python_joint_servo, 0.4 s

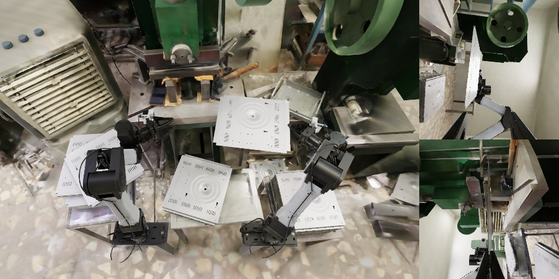R joints -38 119 53 63 -83 87, 416 -362 141, 71 71 0, -1 1 -100, 2. L joints 7 102 40 62 71 -96, 390 139 190, 45 -89 0, 9 4 99, 47. Camera -136 -17 966, 51 0 -86, 1 -100 0
right.servo_j([-0.662, 2.084, 0.919, 1.098, -1.447, 1.514])
right.gripper.move(0.002)
left.servo_j([0.125, 1.776, 0.696, 1.084, 1.232, -1.681])
left.gripper.move(0.047)

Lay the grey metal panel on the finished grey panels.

right.servo_j([-0.806, 2.129, 0.878, 1.064, -1.479, 1.395])
right.gripper.move(0.000)
left.servo_j([0.141, 1.687, 0.819, 0.813, 1.036, -1.658])
left.gripper.move(0.048)
